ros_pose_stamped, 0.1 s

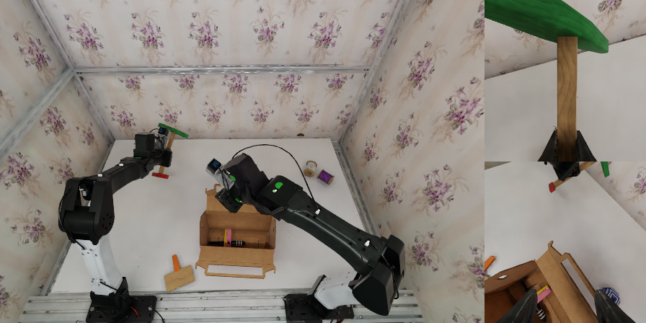R 269 -16 269, 53 49 -69, 77 -61 17, 57. L 549 243 130, 79 -13 -60, -24 -96 -11, 15. Camera -141 -57 885, 65 -1 -76, -1 -100 1
right_pose: {position: {x: 0.2685, y: -0.0160, z: 0.2688}, orientation: {x: -0.813, y: -0.429, z: -0.380, w: 0.098}}
right_gripper: {position: 0.0566}
left_pose: {position: {x: 0.5493, y: 0.2431, z: 0.1303}, orientation: {x: 0.883, y: -0.135, z: 0.449, w: 0.004}}
left_gripper: {position: 0.0147}

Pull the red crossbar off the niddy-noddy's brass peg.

right_pose: {position: {x: 0.3123, y: 0.0003, z: 0.3189}, orientation: {x: -0.795, y: -0.292, z: -0.510, w: 0.150}}
right_gripper: {position: 0.0572}
left_pose: {position: {x: 0.5313, y: 0.1988, z: 0.1810}, orientation: {x: 0.899, y: 0.021, z: 0.416, w: 0.133}}
left_gripper: {position: 0.0000}
